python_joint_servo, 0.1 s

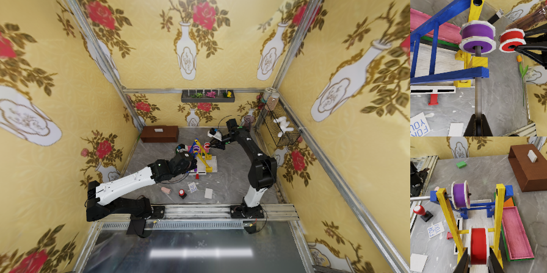R joints 13 101 92 -62 -55 -62, 337 -86 257, 2 85 -53, 100 -5 -6, 20. L joints -62 74 67 -37 -18 -66, 219 9 256, 61 -45 -65, 0 -82 58, 6. Camera -134 -53 893, 65 0 -76, 0 -100 -1
right.servo_j([0.226, 1.756, 1.612, -1.080, -0.968, -1.074])
right.gripper.move(0.020)
left.servo_j([-1.076, 1.293, 1.173, -0.645, -0.320, -1.157])
left.gripper.move(0.006)

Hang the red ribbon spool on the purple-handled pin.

right.servo_j([0.244, 1.782, 1.671, -1.043, -1.029, -1.061])
right.gripper.move(0.000)
left.gripper.move(0.000)
